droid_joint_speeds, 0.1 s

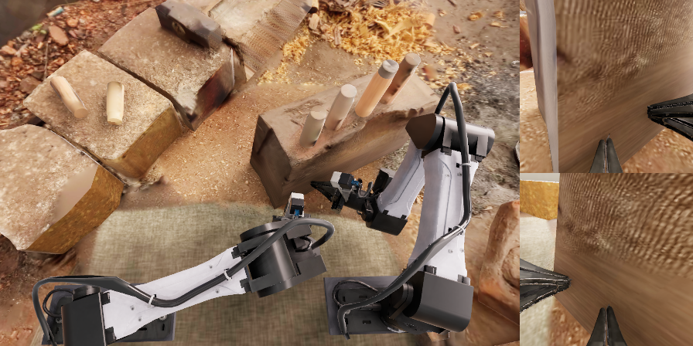R joints -18 174 48 76 -77 -52, 299 -174 60, 44 88 -16, 90 -44 6, 0. L joints -73 177 72 83 -62 -20, 268 -108 56, 97 -15 -16, -15 -99 0, 0. Camera 53 -4 784, 37 -2 -93, -3 -100 1

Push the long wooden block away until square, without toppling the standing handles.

[0.10, -0.14, 0.10, -0.07, -0.11, -0.10, 1.00, 0.10, 0.00, 0.03, -0.02, -0.21, -0.04, 1.00]
